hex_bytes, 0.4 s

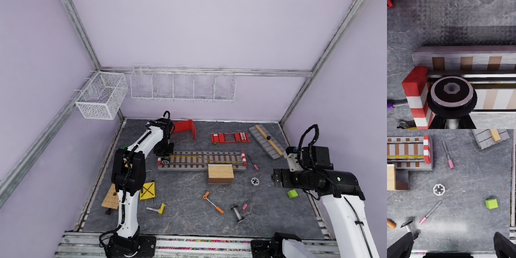R 373 621 267, 1 90 43, 100 0 -2, 92. L -148 792 463, 0 100 0, 100 0 -1, 14. Camera 859, 1 77 64, 100 -1 0

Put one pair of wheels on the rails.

8008008008008008000007FF7FD7FD800800800FFF
